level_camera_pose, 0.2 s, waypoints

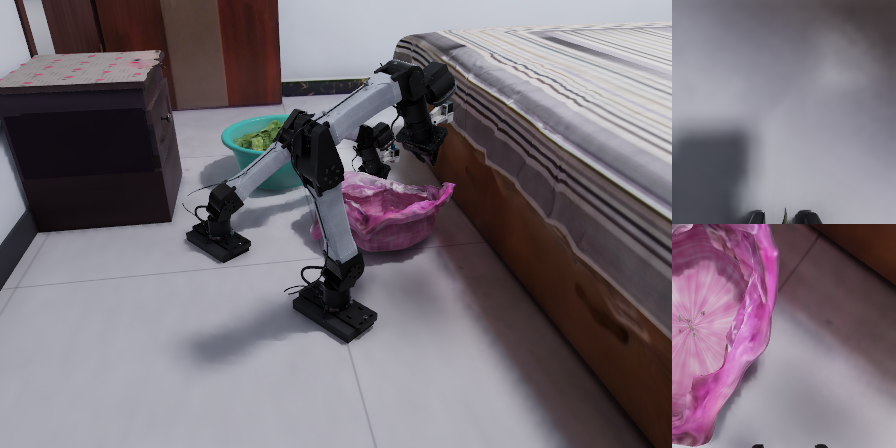R 218 473 1122, 32 88 36, 73 1 -68, 23. L 157 783 1621, 32 91 27, 64 0 -77, 19. Camera 797, 0 50 87, 100 0 0
R555618530532588536573501432023 L539696655532591527564500423019

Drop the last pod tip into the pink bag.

R554618530531588536573502432024 L539697655530592525564500423008
